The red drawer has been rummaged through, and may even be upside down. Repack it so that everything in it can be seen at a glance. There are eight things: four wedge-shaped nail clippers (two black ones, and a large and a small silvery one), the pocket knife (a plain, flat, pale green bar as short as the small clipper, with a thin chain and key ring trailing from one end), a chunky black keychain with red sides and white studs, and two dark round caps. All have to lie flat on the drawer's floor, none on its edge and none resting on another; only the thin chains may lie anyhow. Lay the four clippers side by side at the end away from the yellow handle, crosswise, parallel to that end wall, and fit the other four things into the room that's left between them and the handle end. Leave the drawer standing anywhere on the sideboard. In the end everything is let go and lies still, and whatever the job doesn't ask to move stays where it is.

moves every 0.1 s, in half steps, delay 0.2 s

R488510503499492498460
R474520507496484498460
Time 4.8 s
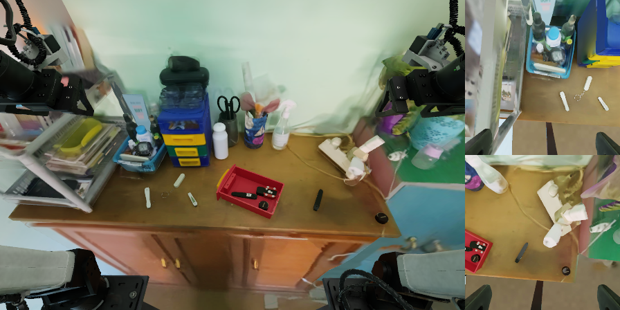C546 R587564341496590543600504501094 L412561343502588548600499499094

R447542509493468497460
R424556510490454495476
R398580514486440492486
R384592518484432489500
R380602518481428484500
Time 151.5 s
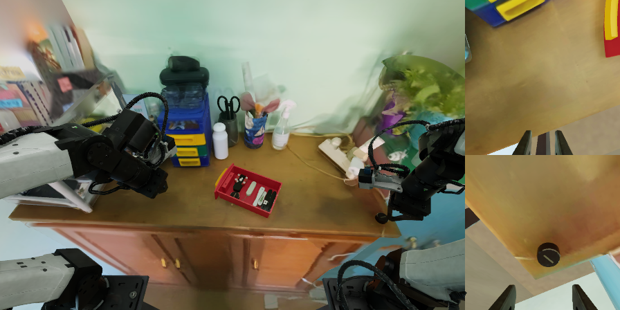C546 R604625318502600497556501583050 L452612331516593534589501455021

R497506499 L501480502506502491500
R498504501 L501480502506502491500
R498504501 L499480503507502493500
R498504501 L500480504507502493500
R498504501 L500480504507502493500
R498504501 L500480504507502493500
R498504501 L500480504507502493500
L500480504507502493500
L502482503507502493500
L501486502506502494500
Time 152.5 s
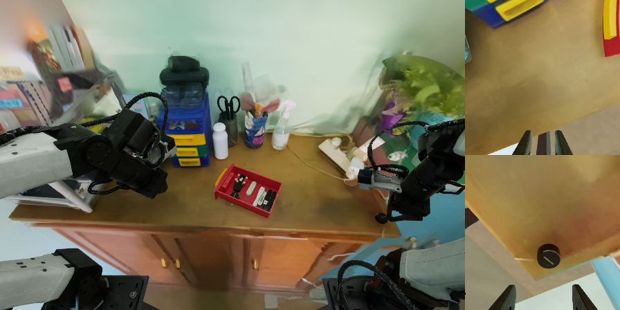C546 R604626318502600497555502583050 L452612331517592534589500455021

L501492502
L501498502
hold
hold
hold
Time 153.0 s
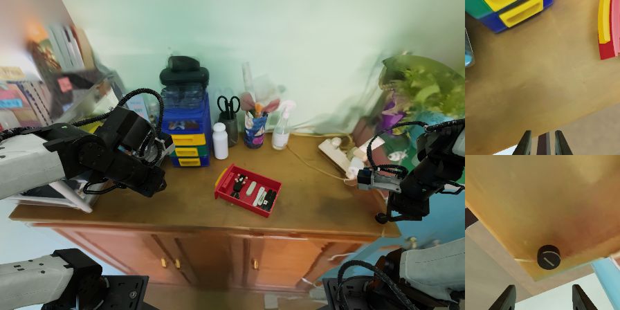C546 R604626318502600497555502583050 L452610331519591536589499454021

hold
R506510506502500499500
R513520513505500497500 L502496503
R511538517507498496500 L502496503
R505548520507496496500 L502498503
R505546516505498497500 L502498503
R503538512503498498500 L502498503
R505524508 L502498503
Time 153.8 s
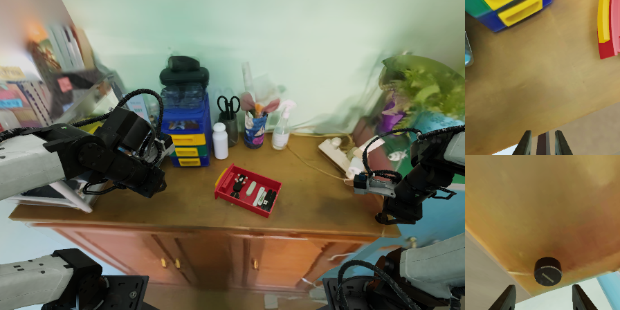C546 R604633318502600497554502584050 L452610331520591536589499454021

R503514505502500499500 L502498503
R505506504502502499500 L502496503
R507502503 L502498503
R507500503 L502498503
R506498501 L502498503
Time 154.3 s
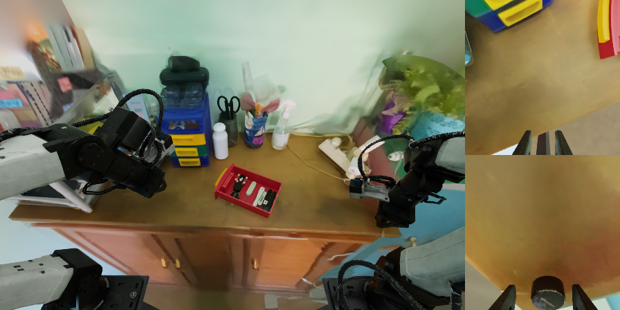C546 R604637319502600497553502585050 L452610331520591536589499454021

R506498501 L502498503
R504498500 L502498503
R504498500 L502498503
R504498500
R504498500 L502498503
R504498500 L502498503
R504498500
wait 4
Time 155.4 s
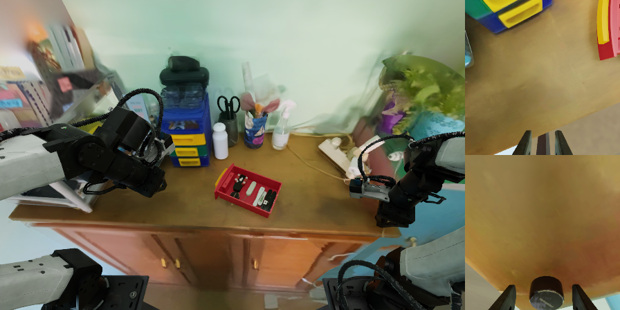C546 R604638319502600497553501585050 L452610331520591537589499454021

R503498501502502499473
R501498502502502499473
R503498501502502499486
R503498501502502499495
R501498502502502499495
R501498502502502499495
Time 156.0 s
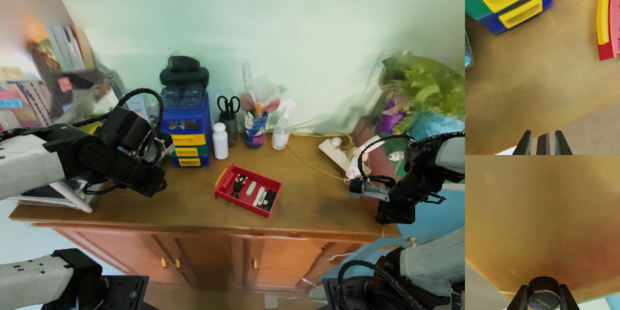C546 R604638319502600497553501585028 L452610331520591537589499454021

R503498501502502499505
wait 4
R503476501
R504454500503504498500
R500414493500520500500
R495380484497536502500
R461372487493554504500
R423384482490566506500
R371432486488574507500
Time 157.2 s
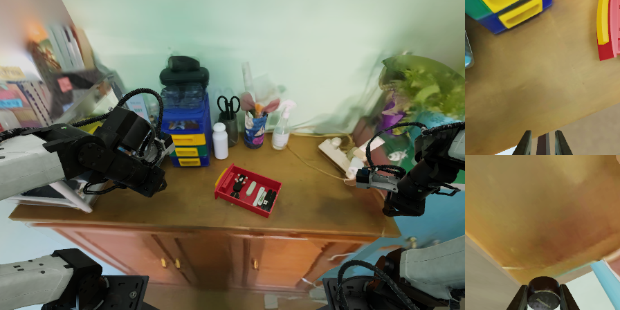C546 R605626321504600501561497580028 L452610331520591537589499454021

R342468492488580507500
R336488501489588505500
R343494513491594501500
R346494525496598500500
R343492539501600502500
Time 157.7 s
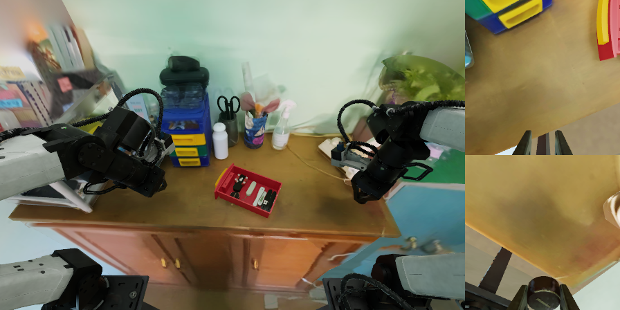C546 R579616324501600498583500556028 L452610331520591537589499454021

R343490536503600501500
R341490535503598501500
R341490535503596501500
R342492530502594499500
R339494529501592502500
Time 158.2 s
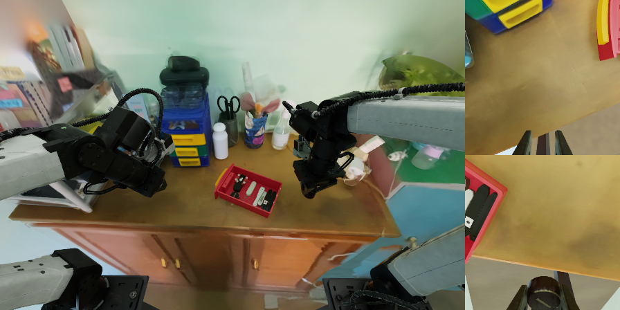C546 R546617329501600495599500513028 L452610331520591537589499454021

R336496529501590502500
R374516522499574503500
R414536509498558501500
R464542494494540499500
R481536496496524498500
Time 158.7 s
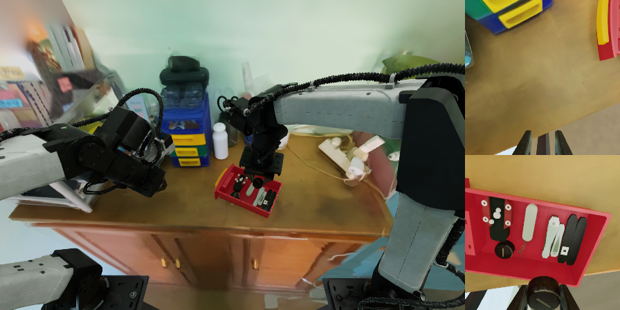C546 R515618337498600499595502468028 L452610331520591537589499454021

R485522498498514501500
R487516494497508499500
R490516492
R492516491
R492514491
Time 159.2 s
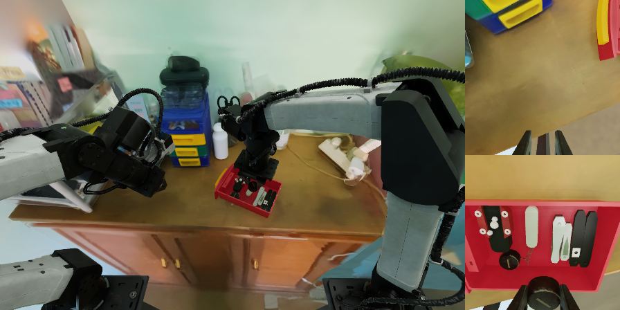C546 R513622338498600498590501456028 L452610331520591537589499454021

R492514491
R492514491
R492514491
R492514491
R492512491
R494506494
R496502498
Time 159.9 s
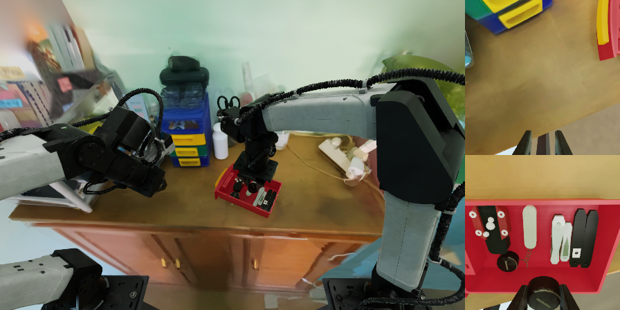C546 R513623337499600497589500455028 L452610331520591537589499454021

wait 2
R493508500
R487514498503500501500
R480528498
R476538499
R481548500
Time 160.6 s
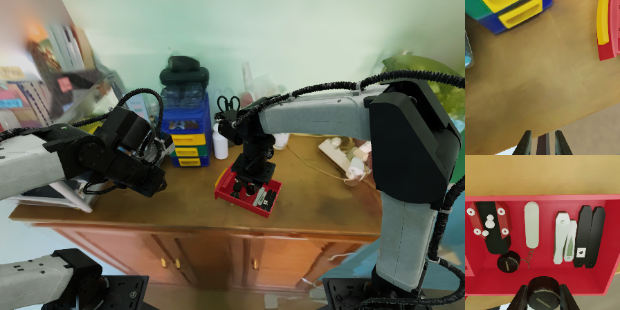C546 R511625336499600497589500455028 L452610331520591537589499454021

R487550501
R492542503
R493534504
R492526505
R492522505
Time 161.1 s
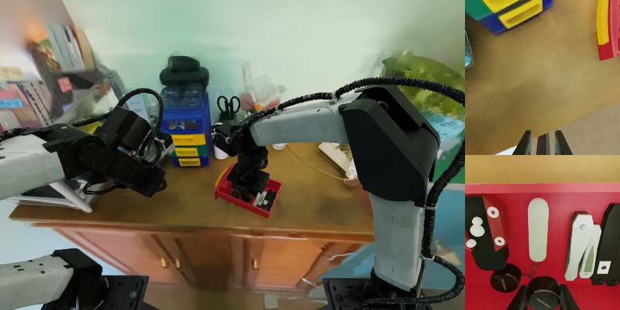C546 R509633335499600496589499455028 L452610331520591537589499454021

R493518504
R495514503
R498508501
R500506500
hold
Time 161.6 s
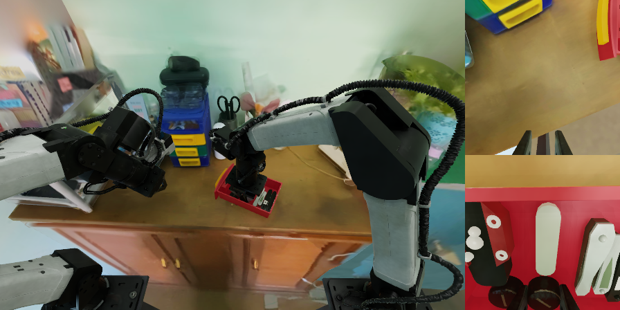C546 R507637336498600497589501455028 L452610331520591537589499454021

hold
R502504499
R502504499
R502504499
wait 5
R503500501502498499514
R503500501502498499506
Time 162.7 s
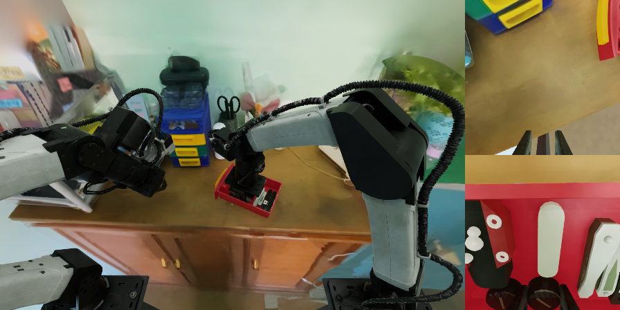C546 R507637336498600497589501455028 L452610331520591537589499454021

hold
R501498502
R500496504
R502496503
R502496503
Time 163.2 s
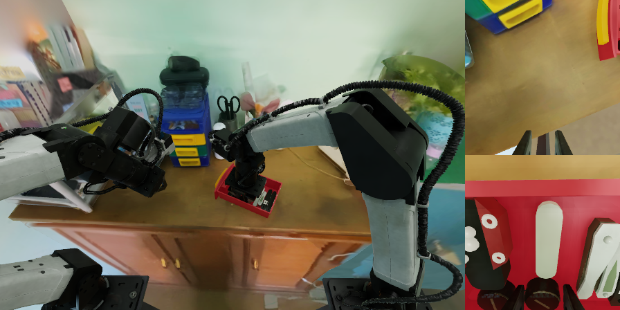C546 R507638336498600497589500455034 L452610331520591537589499454021

R502496503
R502496503
R502496503
R501496502
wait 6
R502470499
R503444498501500502500
R509406492500498500500
R511370491498494501500
R544356491498494501500
R584366483496494498500
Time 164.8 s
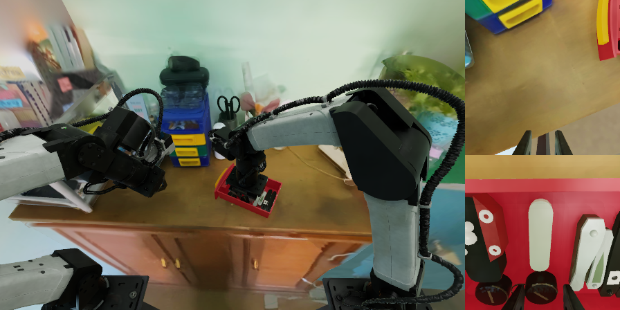C546 R508634335500600497590499456034 L452610331520591537589499454021

R638402473492494495500
R672432473492494495500
R680462471491492494500
R661474478493490497500
R640474483497486499500
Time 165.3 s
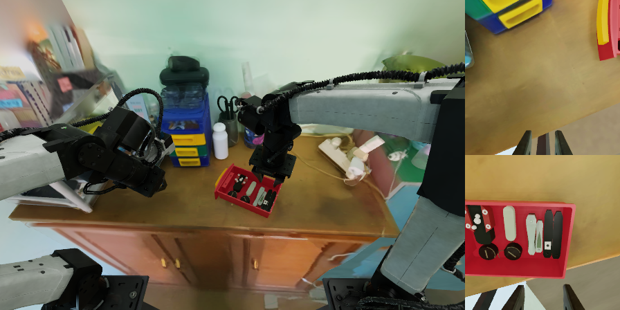C546 R526614334498600498591501457034 L452610331520591537589499454021

R632472481497484499500
R603472483498484501500
R577474483498486501500
R542484484497488499500
R523488484496492500500
